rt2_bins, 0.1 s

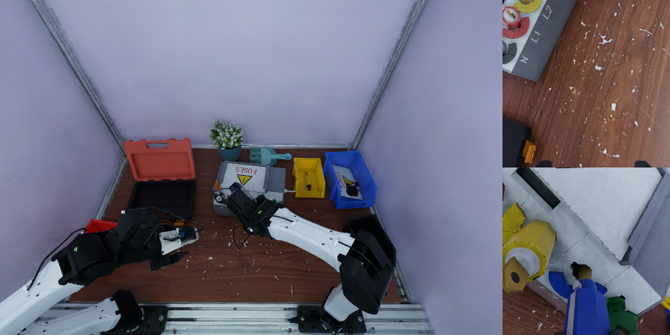R 310 -89 166, 72 -11 -69, 40 -74 54, 26. L 146 130 232, 41 -49 -77, -91 -30 -29, 48. Camera -117 -69 877, 64 1 -77, 0 -100 -1

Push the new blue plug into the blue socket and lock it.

0 129 128 127 128 128 128 216 128 128 128 128 128 128 117
